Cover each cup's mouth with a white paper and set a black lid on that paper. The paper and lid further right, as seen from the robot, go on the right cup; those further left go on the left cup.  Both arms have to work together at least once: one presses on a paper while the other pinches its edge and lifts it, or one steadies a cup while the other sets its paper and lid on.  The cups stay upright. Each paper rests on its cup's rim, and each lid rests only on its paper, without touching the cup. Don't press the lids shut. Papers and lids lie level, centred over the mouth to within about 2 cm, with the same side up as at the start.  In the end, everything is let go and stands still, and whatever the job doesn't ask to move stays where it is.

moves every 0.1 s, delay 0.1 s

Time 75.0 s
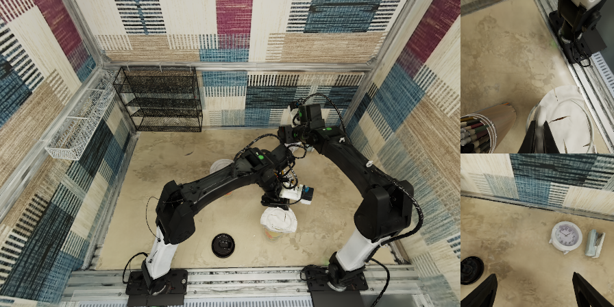C552 R558659407483566573597500522082 L548672329552582477462499408009

hold
hold
hold
hold
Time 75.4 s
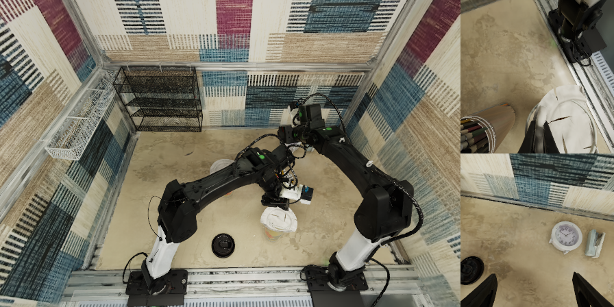C552 R558659407483566573597500522082 L548673329551582476461498408009

hold
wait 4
L500500501500499500514
L500500502
L500501502500499500496
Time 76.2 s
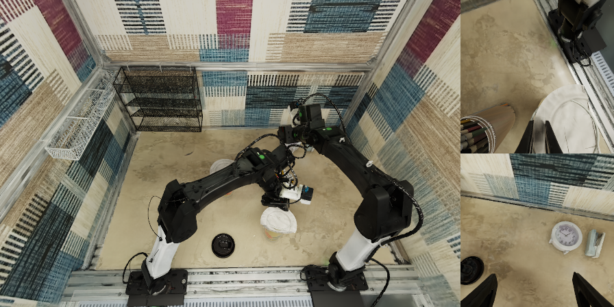C552 R558659407483566573597500522082 L548673329551582476461498408018

L500501502500500500488
L500502502500500500495
L500502501
L501502501
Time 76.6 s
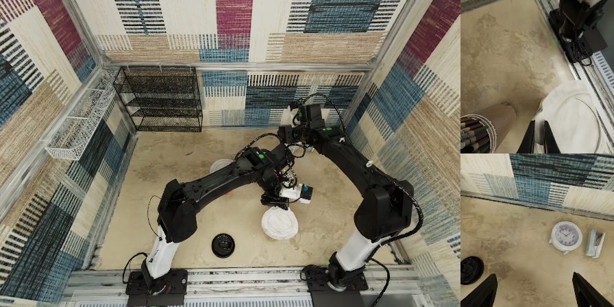C552 R558659407483566573597500522082 L548673330552582476462498408011

L501503500
L501503500
L501503500
L501503500
L501503500
L501502500
hold
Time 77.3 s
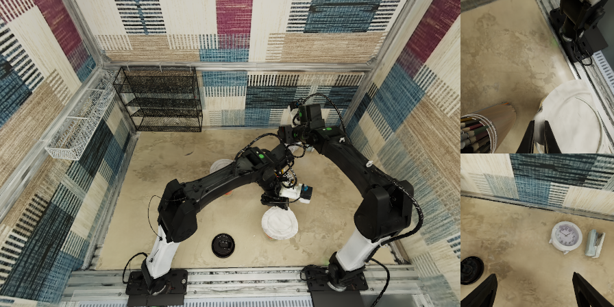C552 R558659407483566573597500522082 L548673330552582476462497408012

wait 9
L500500501
L500500502
L500500503
L500499505
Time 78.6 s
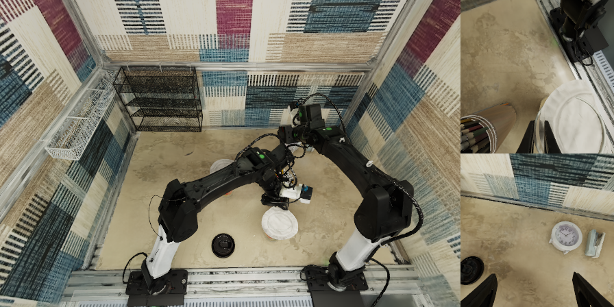C552 R558659407483566573597500522082 L548674330551582476461497408012

L500497505
L500496503
L499497501
L498497500
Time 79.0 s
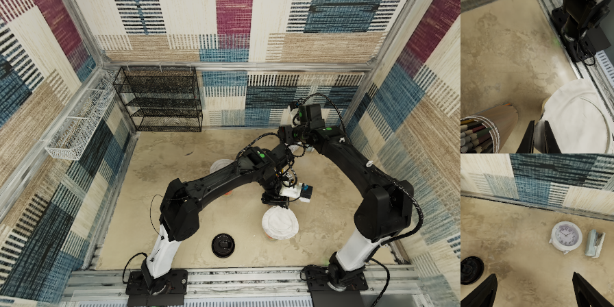C552 R558659407483566573597500522082 L549674332552582476461498408012

L498497500
L498497500
L499497500
L499498500
hold
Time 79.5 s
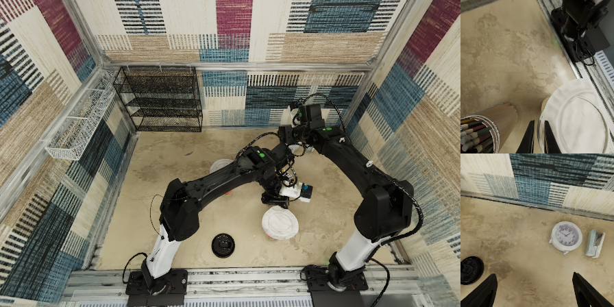C552 R558659407483566573597500522082 L548674331552582476461498408012

hold
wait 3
L497492499500493499508
L495484498500487499508
L492481496500479499500
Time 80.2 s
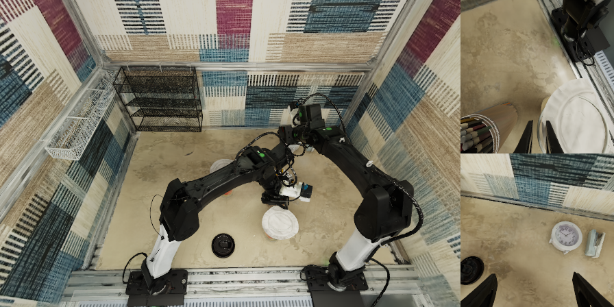C552 R558659407483566573597500522082 L548674331551582476463496407017

L491474497502475497500
L492475498503472496516
L495479498504471496516
L496485500504469497509
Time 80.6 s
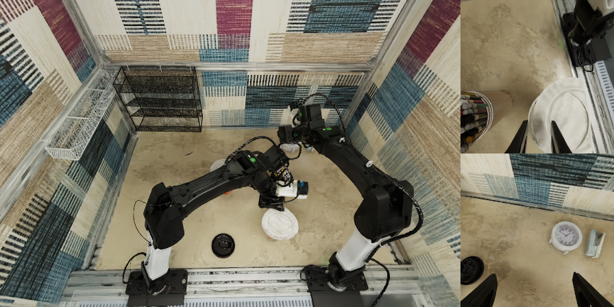C552 R558659407483566573597500522082 L544670329555582486483495402030

L495489501504468497500
L494489503504468496500
L493488504504467496500
L494487506505467495500
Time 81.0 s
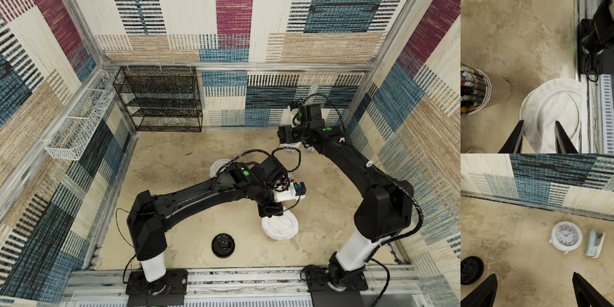C552 R558659407483566573597500522082 L541670327555583501509495401035

L494487505505467495500
L492489505505467495500
L490489505505466495500
L489489505506466495500
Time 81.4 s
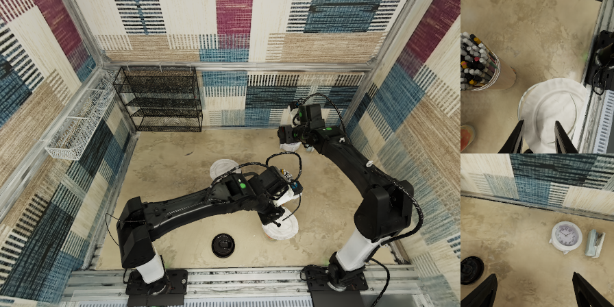C552 R558659407483566573597500522082 L539669325553583517535497406035

L488489505506466495500
L488490505506466495500
L486491506506465495500
L485492506506467495500
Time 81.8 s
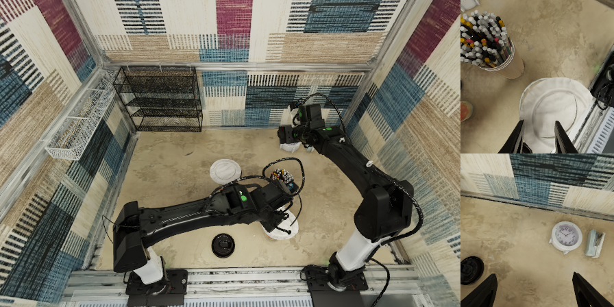C552 R558659407483566573597500522082 L538669324546583532559498419035

L483493505506468496500
L483494505506473497500
L483496505506474498500
L484497505506474498500
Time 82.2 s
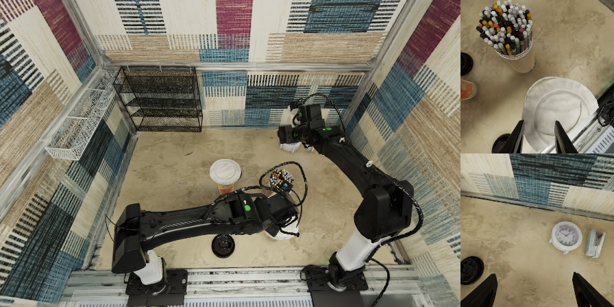C552 R558659407483566573597500522082 L535669323538581544577498436035

L485497504505476499500
L489497505505482499500
L493495506505488499500
L495494507506492499500
